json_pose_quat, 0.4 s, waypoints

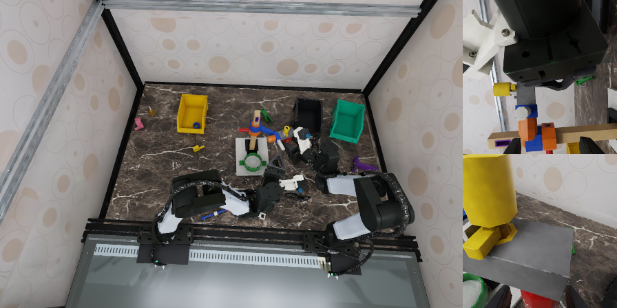R 356 -141 140, 74 64 -22, 66 -75 2, 45. L 259 -93 162, 97 -25 -5, -4 7 -100, 49. Camera -156 48 978, 46 3 -89, 5 -100 0
{"right": {"position": [0.356, -0.141, 0.140], "rotation": [0.214, -0.728, -0.279, -0.589], "gripper": 0.045}, "left": {"position": [0.259, -0.093, 0.162], "rotation": [0.438, -0.429, 0.585, -0.531], "gripper": 0.049}}

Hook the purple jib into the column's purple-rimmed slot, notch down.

{"right": {"position": [0.330, -0.157, 0.137], "rotation": [0.220, -0.735, -0.283, -0.575]}, "left": {"position": [0.232, -0.087, 0.190], "rotation": [0.431, -0.433, 0.559, -0.560], "gripper": 0.050}}
